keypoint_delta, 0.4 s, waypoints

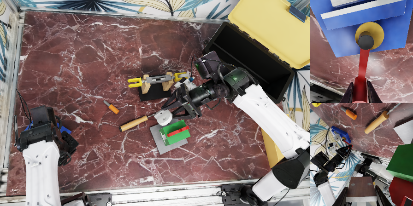R 162 667 143, -74 57 -35, 66 56 -50, 40. L -158 804 16, 6 99 -11, 66 4 75, 21. Camera 857, 17 96 24, 98 -17 0

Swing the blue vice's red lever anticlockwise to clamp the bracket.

R500500500526522480473478520 L512499522494499520532501510
